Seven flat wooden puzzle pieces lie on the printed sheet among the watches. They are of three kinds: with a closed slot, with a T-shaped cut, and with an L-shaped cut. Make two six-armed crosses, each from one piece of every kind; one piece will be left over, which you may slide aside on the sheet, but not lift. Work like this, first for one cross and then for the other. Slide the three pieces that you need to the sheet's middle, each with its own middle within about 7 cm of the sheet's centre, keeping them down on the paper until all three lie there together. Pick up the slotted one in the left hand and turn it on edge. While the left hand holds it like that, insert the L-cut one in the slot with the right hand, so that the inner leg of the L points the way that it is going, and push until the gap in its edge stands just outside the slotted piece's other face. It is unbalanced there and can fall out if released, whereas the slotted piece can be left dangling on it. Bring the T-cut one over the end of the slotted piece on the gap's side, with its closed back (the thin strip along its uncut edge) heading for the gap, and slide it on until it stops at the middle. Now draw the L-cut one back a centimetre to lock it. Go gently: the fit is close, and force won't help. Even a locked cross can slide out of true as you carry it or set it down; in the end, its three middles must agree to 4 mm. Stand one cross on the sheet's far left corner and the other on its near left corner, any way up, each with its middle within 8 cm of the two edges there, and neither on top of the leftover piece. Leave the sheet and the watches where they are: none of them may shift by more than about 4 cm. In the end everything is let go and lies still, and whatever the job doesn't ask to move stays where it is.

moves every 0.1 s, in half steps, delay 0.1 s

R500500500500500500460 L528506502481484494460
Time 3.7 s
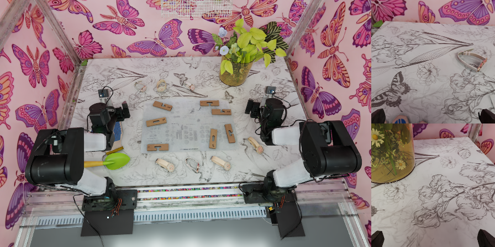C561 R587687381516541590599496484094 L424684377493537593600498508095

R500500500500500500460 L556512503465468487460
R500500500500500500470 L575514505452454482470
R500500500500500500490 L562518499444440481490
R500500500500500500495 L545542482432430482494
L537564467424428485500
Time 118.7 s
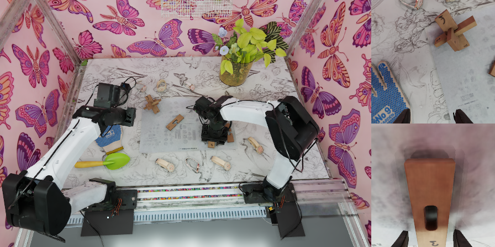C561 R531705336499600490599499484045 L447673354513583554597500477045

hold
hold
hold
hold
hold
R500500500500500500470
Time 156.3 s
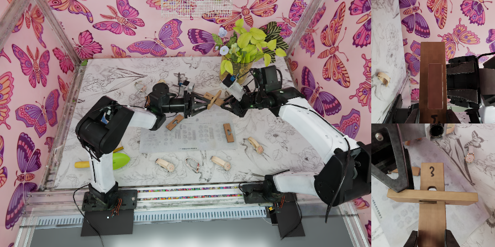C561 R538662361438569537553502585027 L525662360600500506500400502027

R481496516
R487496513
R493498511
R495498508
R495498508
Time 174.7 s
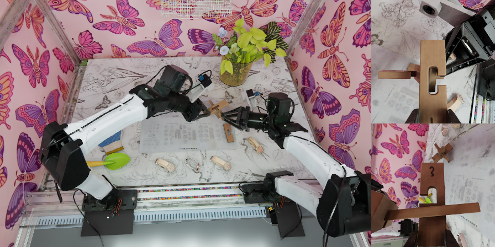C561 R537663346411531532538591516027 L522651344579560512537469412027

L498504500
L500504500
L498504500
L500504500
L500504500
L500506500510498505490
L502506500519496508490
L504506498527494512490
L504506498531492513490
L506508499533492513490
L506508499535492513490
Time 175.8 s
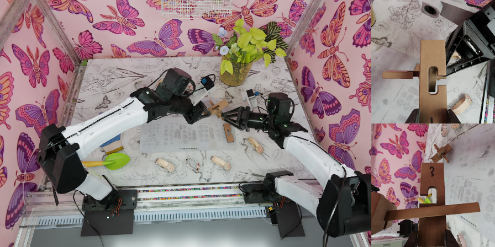C561 R537663346411532532538591516027 L522651344575562522541481411027

L506512501532494499490
L506516503529496485490
L507520505526498476490
L509518507524498472490
L508512505518498480490
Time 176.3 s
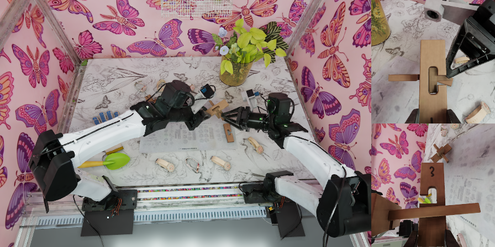C561 R537664346411532532538591516027 L522653344577554535544496410027

L511510507511498487490
L513508509505500493490
L511508509
L509506507
L507500505
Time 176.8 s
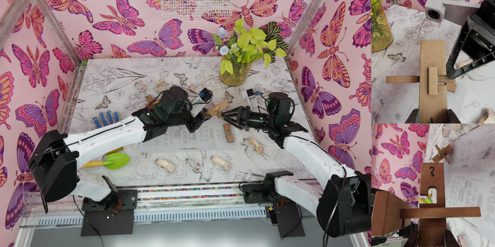C561 R536663347411531532538591517027 L523656344579549538544498410027

R500504500 L506496503
R500504500 L506496503
R500504500 L506496503
R500504500 L504496504
R500506500 L504496502
R502506500 L502494502
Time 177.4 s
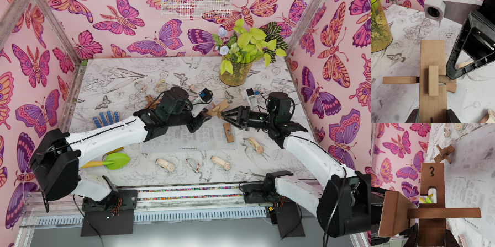C561 R536662347410530532537591518027 L524657345579549538544498410027

R502508500 L502494502
R502506500 L502494502
R502506500 L502494500
R502506500 L502494500
R502506500 L502492500
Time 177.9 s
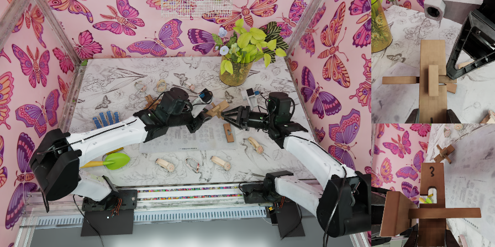C561 R536662347410530532537591518027 L524657345579548538544498410027

R502506500 L502494500
R502506500 L502494502
R502506500 L502492502
R502506500 L502492502
R502506500 L502494500
R500506500 L502494500
R500506500 L502494500
R500506500 L502494500
R500506498 L502494500
R500506500 L502494502
R500504500 L502494502
R500506498 L502494502
R500504500 L504500504500500496490
R500504500 L507506505
R500504498 L507508505497500494490
R500504498 L506512503495500494490
R498502496 L507514505495500494490
R497500494 L507516507495500494490
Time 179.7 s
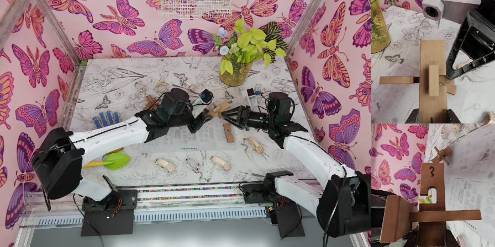C561 R537663347411532534539591517027 L525658345580547537543497410027

R498500496 L503512508496498496490
R497498494 L501510506
R497498494 L500508504
R495498494 L500508504
R495498494 L500508504
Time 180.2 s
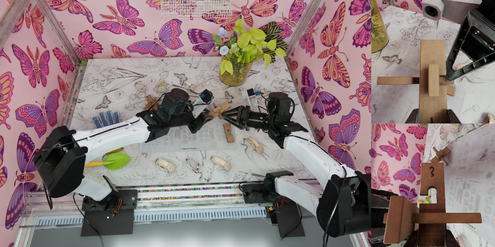C561 R537663347412532534539591516027 L525659345581546536542496410027

R497498494 L500508504
R497498494 L500506504
R497496494 L498506504
R497498494 L498506502
R498498496 L498506502
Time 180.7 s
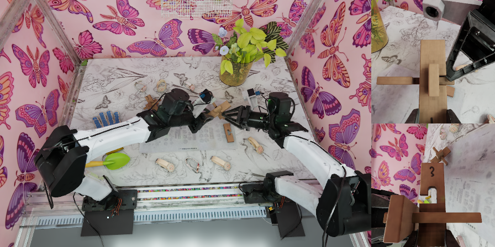C561 R537663348412532534539591515027 L526659345582546536543495410027

R498498496 L498506502
R498498496 L498506502
R498498496 L496506502
R498498496 L496506502
R498498496 L498506502
R498498496 L498506502
R498498496 L498504502
R498498496 L496500498
R496498496 L496496496502500502490
R498498496 L493494495
R498498498 L491490493
R498496498 L491488493
R498496498 L493488495
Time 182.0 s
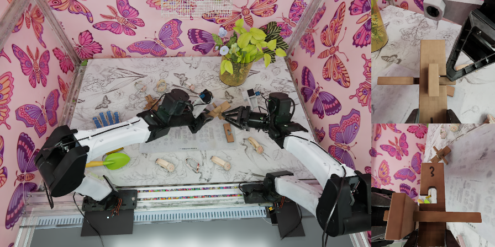C561 R537663347411532533538591516027 L526659345581546536543494410027

L495490494
L496490496
L496490496
L496490496
L496490496
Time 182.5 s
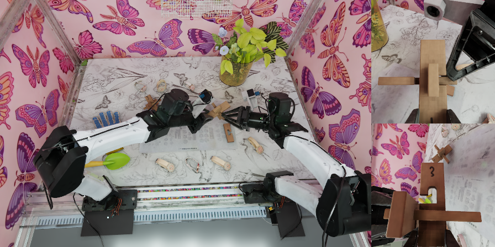C561 R537663347411531533538591516027 L525659345581546536543494410027

R503500506 L498488496
R503502506 L500488498
R505502508502506496490 L500490498
R505502508502506496490 L502490500
R505502510502506496490 L502490500
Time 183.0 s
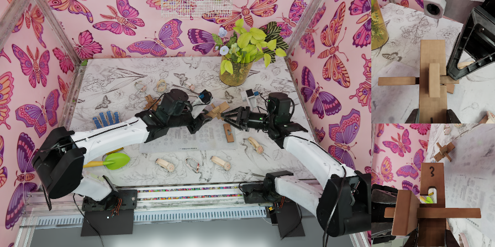C561 R536663346410530531537591517027 L524659345581547536543495410027

R505504510500506496490 L502492502
R505504510500506496490 L502494502
R505504508 L502492502
R505504508 L502492500
R505504508 L504492500
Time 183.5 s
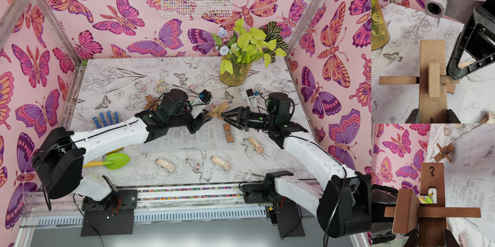C561 R536663346410531532537591518027 L524659345580547536543495410027

R505502506 L502494500
R505502506 L502492502
R504502504 L502494502
R502500504 L502494500
R502500502 L502496500
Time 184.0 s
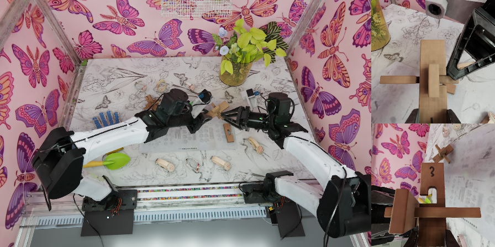C561 R536663346411531533538591517027 L524659345580547537544495410027

L502496500
hold
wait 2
L502502500
L502506502
L502510504
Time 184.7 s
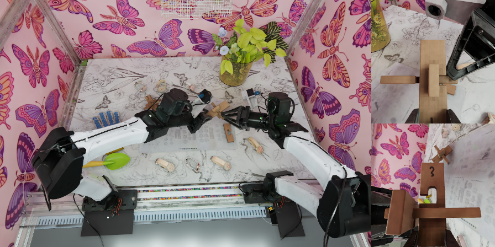C561 R537663347411532533539591517027 L524659345581546537544496410027

L505512506498502500490
L504512504
L504512504
L505512506
L503514506
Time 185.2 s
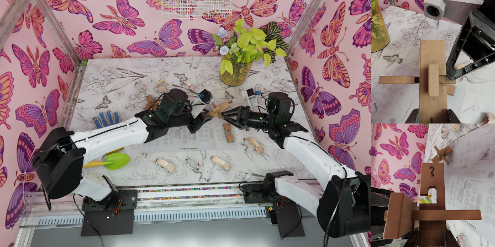C561 R537663347411532533539591517027 L525658345581546536543495410027

L503512506
L503512506
L502508504
L500506502
hold
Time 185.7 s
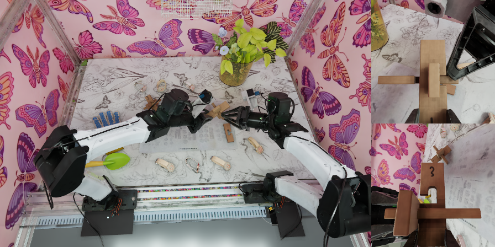C561 R537663347412532533539591516027 L525660346581547536543495410027

hold
L498502504
L499504506
L497504510
L497506512
L497506510
L497506506
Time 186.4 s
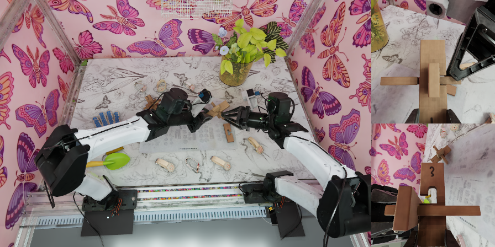C561 R537663347412532534539591516027 L525660347582546535542495409027

L497506506
L496506504
L498506504
L498506504
L498504504
L498504504
L498504502
L498504502
L496504502
L498504502
L496504502
L496504502
L496504500
